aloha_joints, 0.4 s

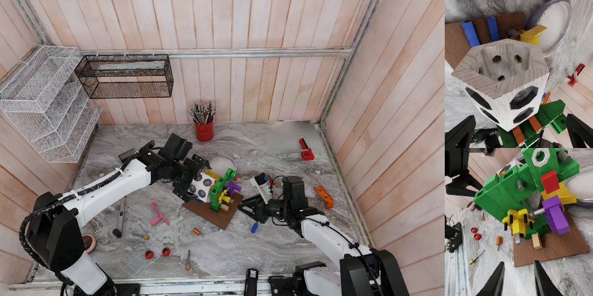R joints 10 64 25 1 -51 -2, 241 -132 113, 32 85 -41, 70 -51 -51, 31. L joints -38 95 80 -40 15 -95, 312 8 156, 24 -52 -82, 72 -47 51, 99. Camera -115 -55 858, 63 -1 -77, -3 -100 -1
[-0.663, 1.664, 1.404, -0.701, 0.262, -1.653, 0.92, 0.166, 1.113, 0.433, 0.017, -0.895, -0.042, 0.28]

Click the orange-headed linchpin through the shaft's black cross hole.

[-0.566, 1.680, 1.473, -0.831, 0.206, -1.586, 0.92, 0.617, 0.910, 0.708, -0.774, -0.432, 0.132, 0.32]
